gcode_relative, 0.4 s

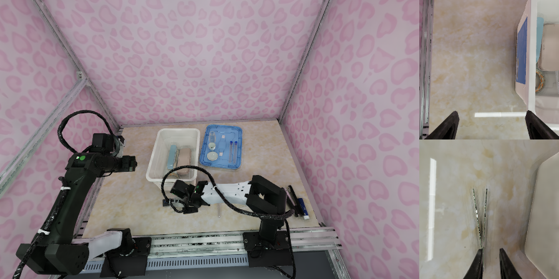R 161 53 63, 19 37 -91, 97 9 24, 20. L 278 294 244, 48 0 -88, 0 -100 0, 79. Camera -136 -77 896, 63 0 -77, -4 -100 -3

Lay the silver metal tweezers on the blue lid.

T1 G91 G1 X-0.9 Y6.9 Z-23.1 A-0.4 B0.0 C-0.2 S20.6
T2 G91 G1 X0.0 Y0.0 Z0.0 A0.0 B0.0 C0.0 S77.9
